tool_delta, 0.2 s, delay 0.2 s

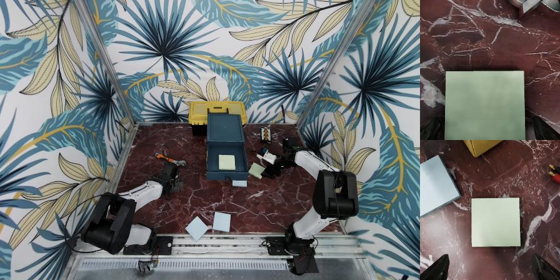R 317 805 475, -39 89 24, 54 1 84, 84. L -184 861 404, -5 89 46, 99 0 12, 93. Camera 877, 2 77 64, 100 -2 0

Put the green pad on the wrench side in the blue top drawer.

R503514536497502501510 L500500500500500500463
